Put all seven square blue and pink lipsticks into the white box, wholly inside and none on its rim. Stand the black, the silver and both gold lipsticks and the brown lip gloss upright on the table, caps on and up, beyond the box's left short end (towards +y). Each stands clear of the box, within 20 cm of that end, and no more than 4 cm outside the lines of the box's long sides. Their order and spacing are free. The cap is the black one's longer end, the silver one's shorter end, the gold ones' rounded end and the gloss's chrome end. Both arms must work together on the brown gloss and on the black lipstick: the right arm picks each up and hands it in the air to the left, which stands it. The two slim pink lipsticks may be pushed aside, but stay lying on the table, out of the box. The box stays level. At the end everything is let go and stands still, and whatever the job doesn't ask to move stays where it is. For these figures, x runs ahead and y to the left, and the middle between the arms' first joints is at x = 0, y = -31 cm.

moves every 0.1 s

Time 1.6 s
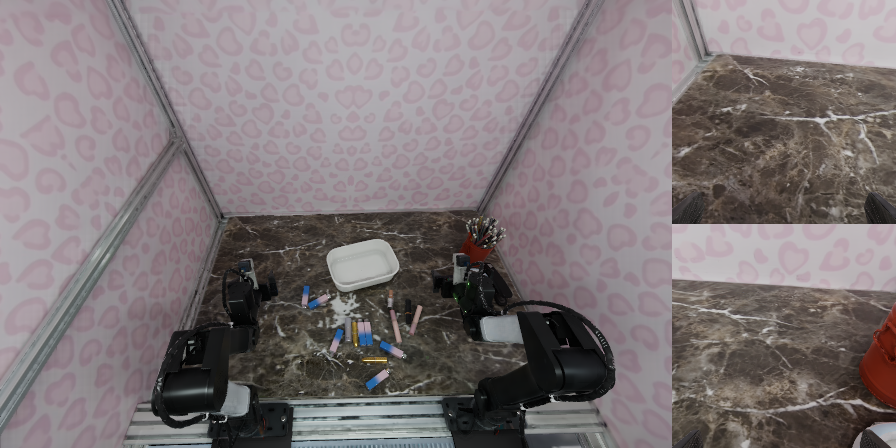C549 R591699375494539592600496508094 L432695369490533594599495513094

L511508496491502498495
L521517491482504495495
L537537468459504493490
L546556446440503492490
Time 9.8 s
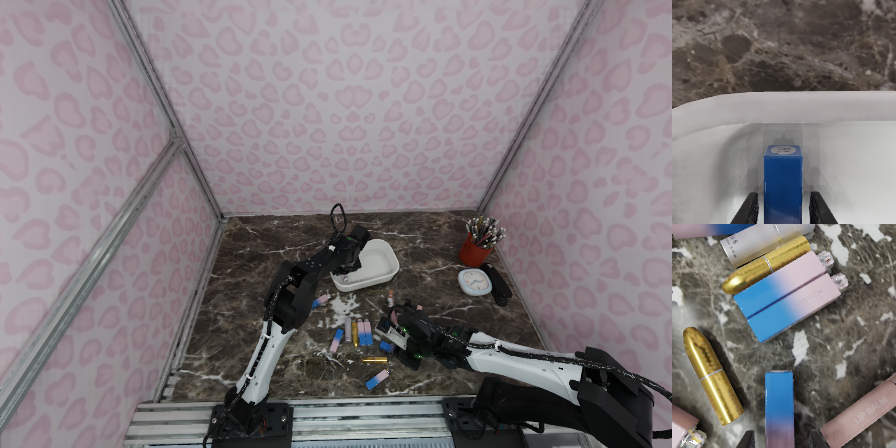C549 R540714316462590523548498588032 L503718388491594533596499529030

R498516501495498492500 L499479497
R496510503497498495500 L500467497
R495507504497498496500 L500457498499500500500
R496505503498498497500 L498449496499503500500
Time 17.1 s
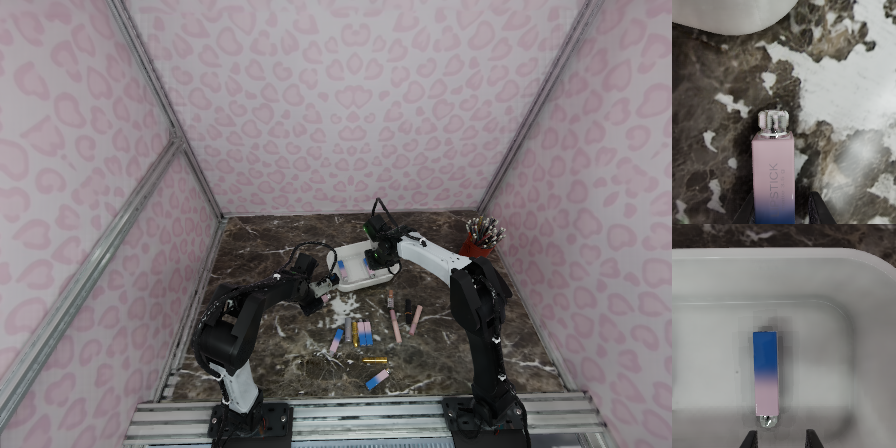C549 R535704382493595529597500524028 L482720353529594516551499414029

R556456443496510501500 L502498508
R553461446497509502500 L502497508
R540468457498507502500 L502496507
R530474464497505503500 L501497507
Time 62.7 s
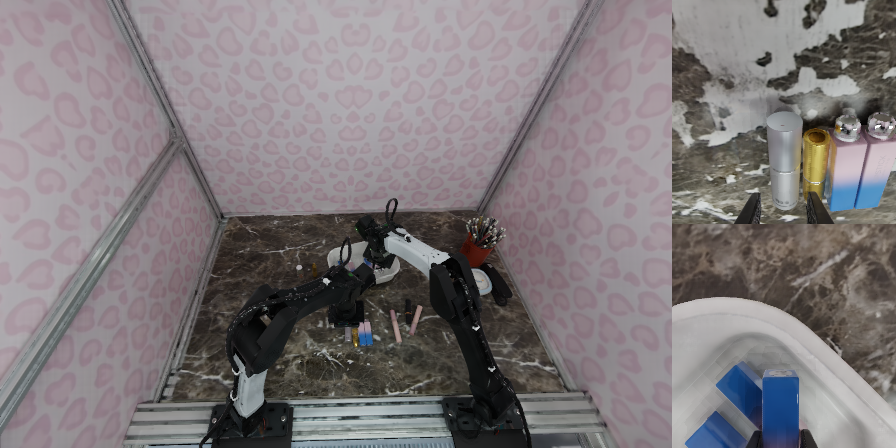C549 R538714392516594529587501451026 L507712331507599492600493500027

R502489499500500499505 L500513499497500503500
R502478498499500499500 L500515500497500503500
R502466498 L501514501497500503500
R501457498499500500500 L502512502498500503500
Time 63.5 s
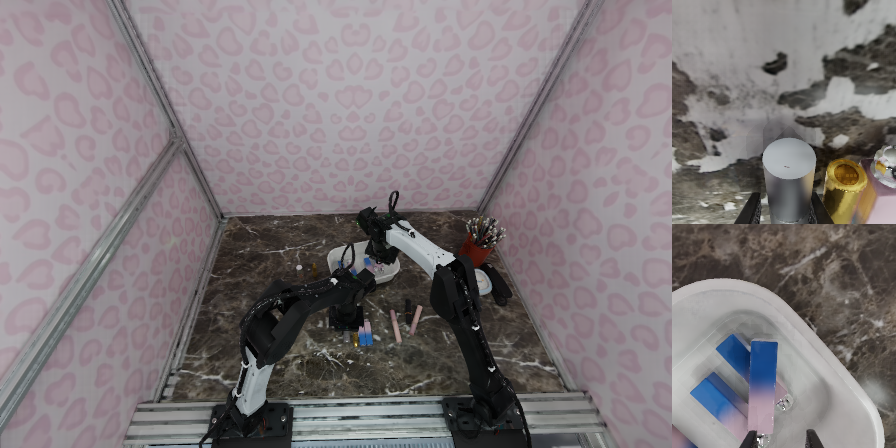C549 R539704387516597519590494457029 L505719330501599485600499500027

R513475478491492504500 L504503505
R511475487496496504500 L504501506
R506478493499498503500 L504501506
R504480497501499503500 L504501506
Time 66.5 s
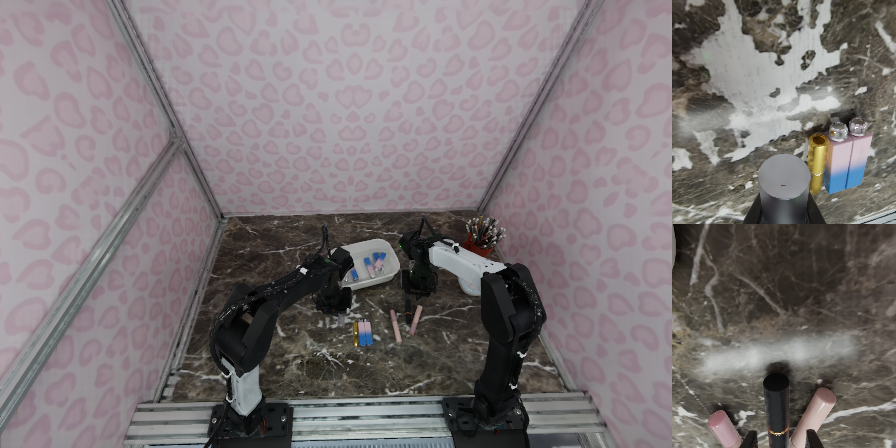C549 R560710354497599490599502484029 L500706341532595492595468495021

R495509503503497504500 L478475547533522450500
R497506499501498502500 L476475546541522456500
R498505495 L474471546547521459500
R499504494 L472468547554520465500
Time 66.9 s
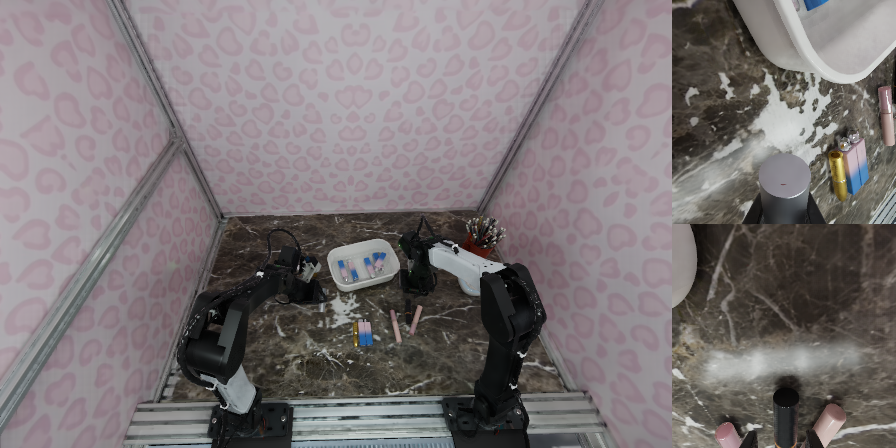C549 R558711356495600493599504486029 L485705353565575511575439474021

R500504493 L470467545559518469500
R500503494 L469466542563518475500
R499501496 L467466541567517480500
L466469538568516487500
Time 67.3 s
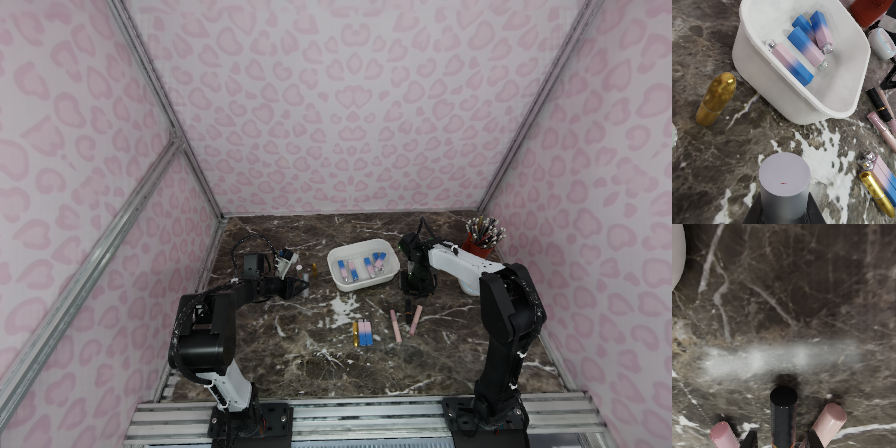C549 R559712355495599491599504486029 L471702365580547537559447440021

L465473533569514492500
L464483527560510497500
L463492523551507500500
L470506517540505502500
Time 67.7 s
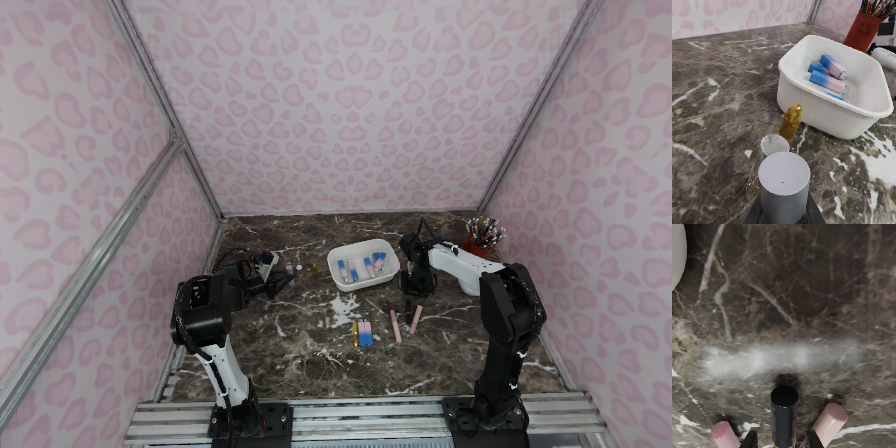C549 R559712355494599491599504486029 L458705374583524551556475421021

L477516513533505503500
L489515510526506503500
L496509509522506503500
L498500506517503503500
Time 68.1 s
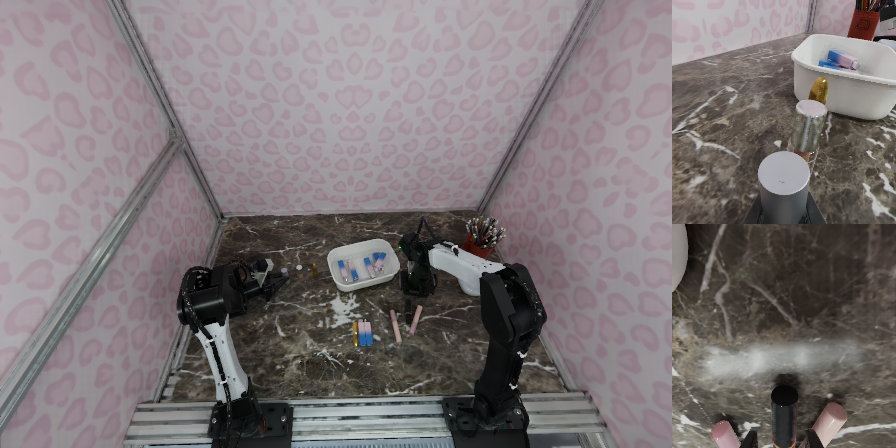C549 R559712355494599492599505486029 L454711377585515551553492415021

L499501501510501503500
L499501499506500502500
L499501499504500502500
L499501498504500501500
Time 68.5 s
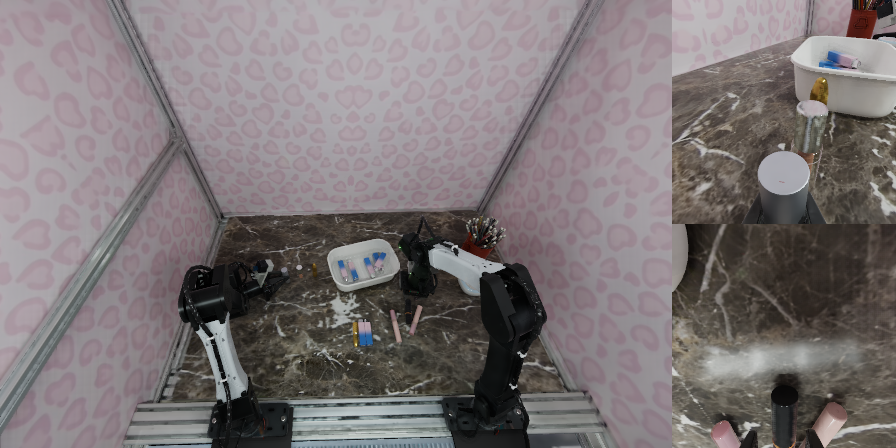C549 R559712355494599492599505486029 L453711377585513551552496415021

L499501498503500501500
L499501498
L500500498
hold
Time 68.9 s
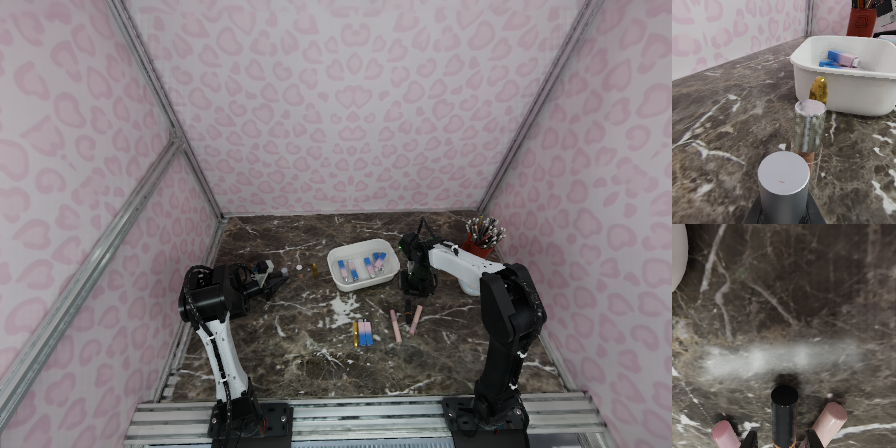C549 R559712355494599492599505486029 L454711377585513551552499415021

hold
hold
hold
hold
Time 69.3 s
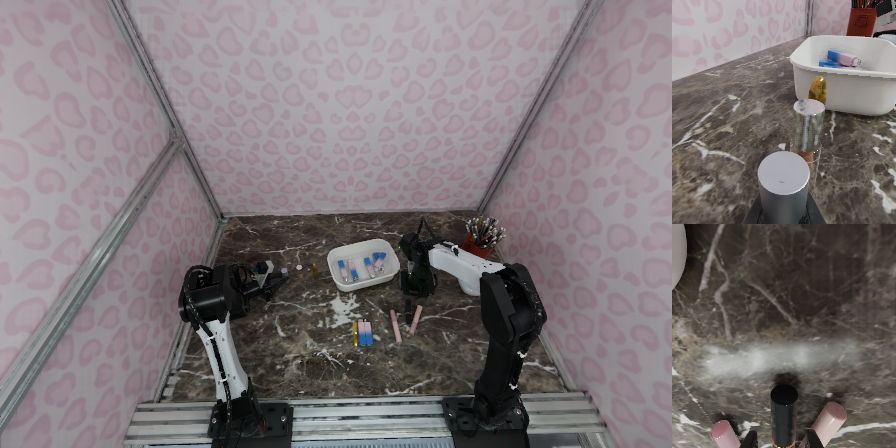C549 R559712355494599491599504486029 L453711377585513552552499415021

R500506500498501500500 L500500499500500500522
R500513499496501499500 L500500499500500500522
R500518499494501498500 L493498494499501500514
R501522499493501498500 L486494489
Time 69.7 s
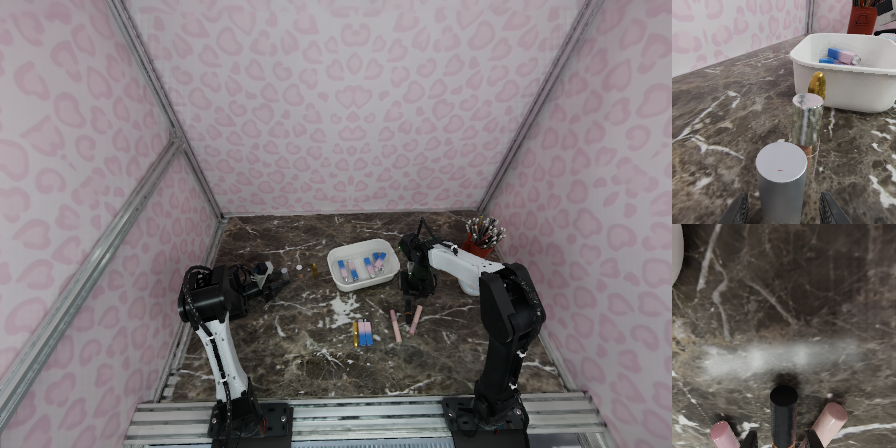C549 R559713354495599490599504486029 L452713376584514552553497415042

R500524499493501497500 L479482485499501499500
R500523499493501498500 L478467483
R500518501495501498500 L487450488503503499500
R500516502496501499500 L496442493504504499500
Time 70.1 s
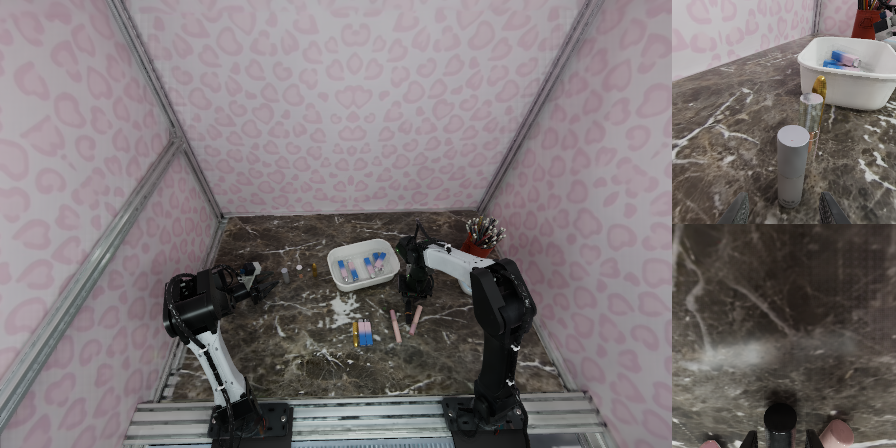C549 R559717354497599485599501486029 L444705373583515554555498417042

R500513501496501499500 L503447497503504499500
R500511501497501499500 L504455498501504498500
R500510501497501499500 L504471498500503498500
R500510500497501499500 L504481498500503498500
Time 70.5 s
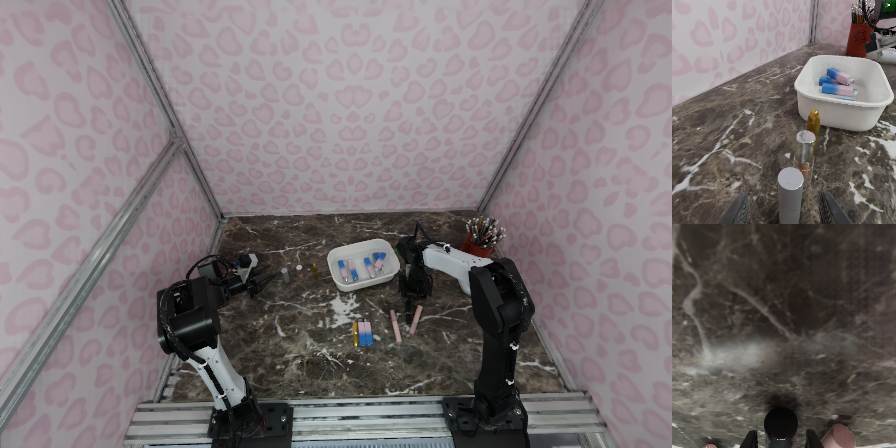C549 R559718354497599485599501486029 L444696373583515554554498416042

R500510500497501499500 L504486498501503498500
R500510500497501499500 L503486499502503499500
R500509500 L503485500503503499500
R500505500 L503484501504503499500
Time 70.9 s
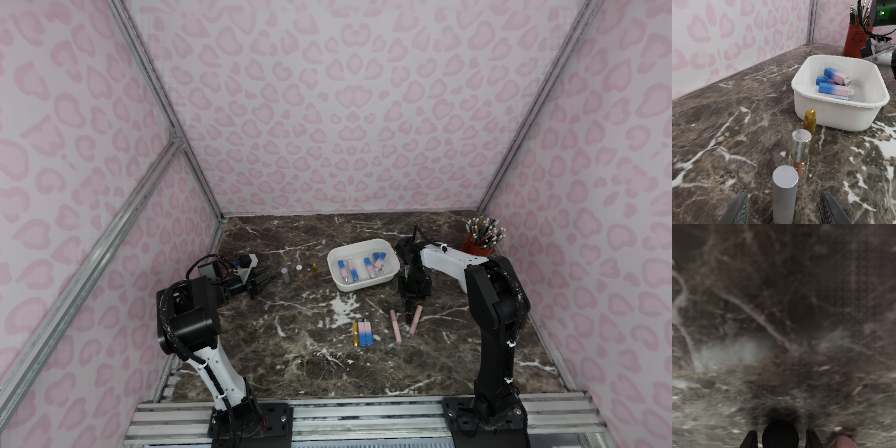C549 R559720354498598483599500486029 L445695372584515553554496416042

L502485501504502499500
L502489501503502500500
L502493501
L501497501
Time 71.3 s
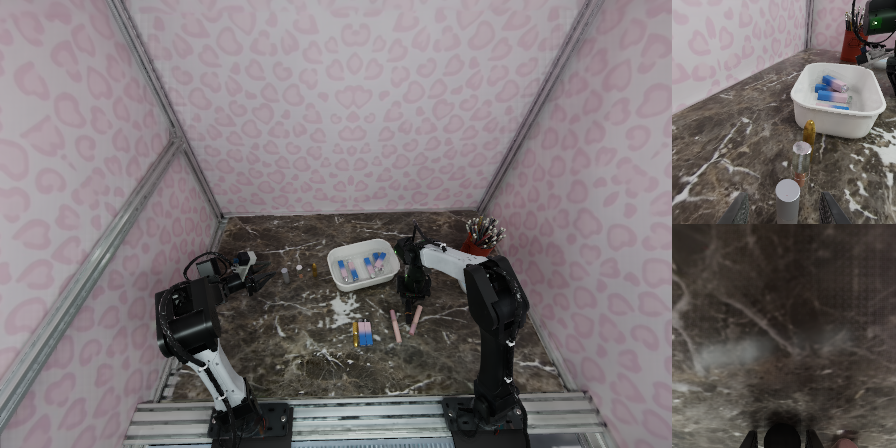C549 R558720354497598483599500486029 L445692373584513552553499415042

hold
hold
hold
hold
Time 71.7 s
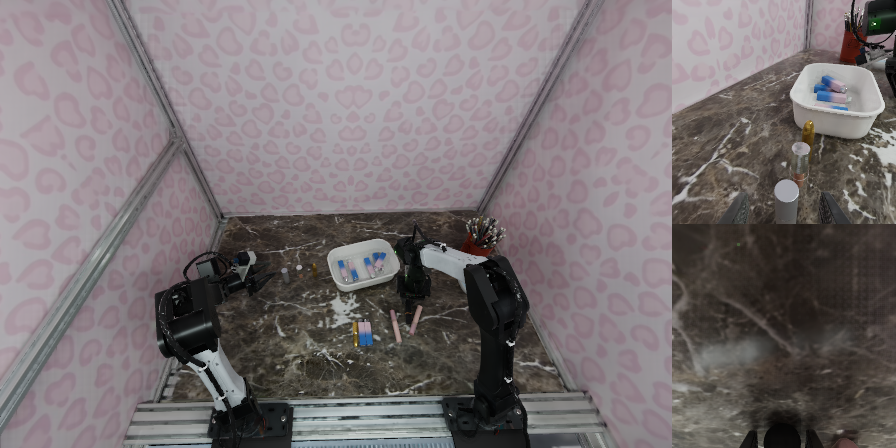C549 R559720354497598483599500485029 L445692372585513552552499415042

R501500499500500500495 L510501494494499501500
R501500499500500500495 L519501488489499502500
R500500500500500500490 L533501482477492502500
R500500499500500500490 L542505479466486502500
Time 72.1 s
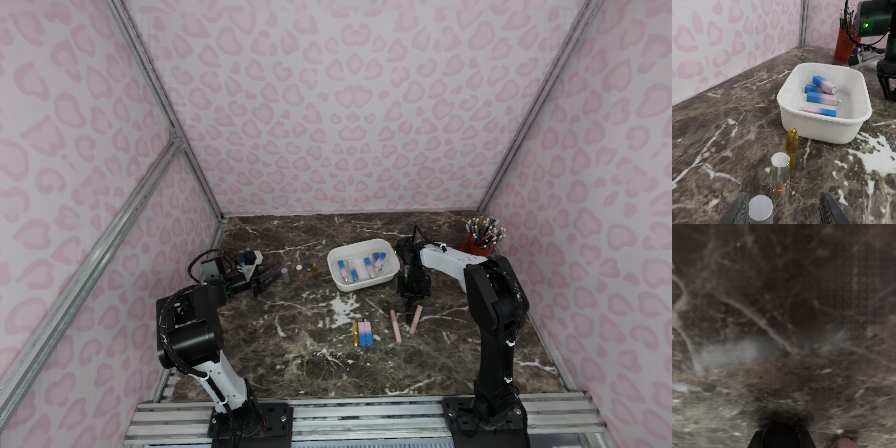C549 R559720354497598483599500485020 L452689368584519550552492415042

R499487498500499501490 L548502477464479498500
R499474497499499502490 L548496481467475496500
R477457499504487516495 L547492481473472491500
R456444501510475530495 L547487484478470486500
